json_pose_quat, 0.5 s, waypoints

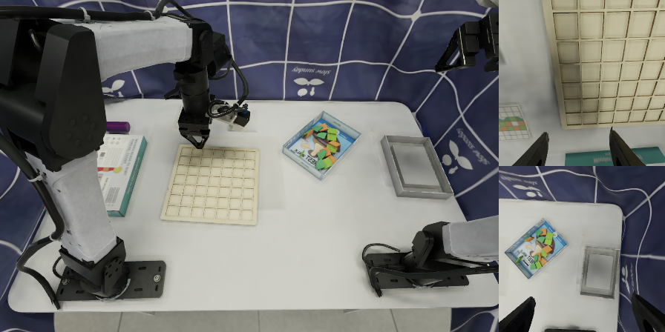R 280 -350 304, 46 3 -89, 3 -100 -1, 92. L 309 146 89, -4 2 -100, -99 11 4, 56. Camera -105 57 571, 56 -4 -83, -4 -100 3
{"right": {"position": [0.280, -0.350, 0.304], "rotation": [0.010, -0.971, -0.015, -0.237], "gripper": 0.092}, "left": {"position": [0.309, 0.146, 0.089], "rotation": [0.007, 0.667, -0.745, -0.022], "gripper": 0.056}}

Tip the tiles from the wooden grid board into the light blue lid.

{"left": {"position": [0.303, 0.159, 0.116], "rotation": [0.001, 0.670, -0.742, -0.003]}}
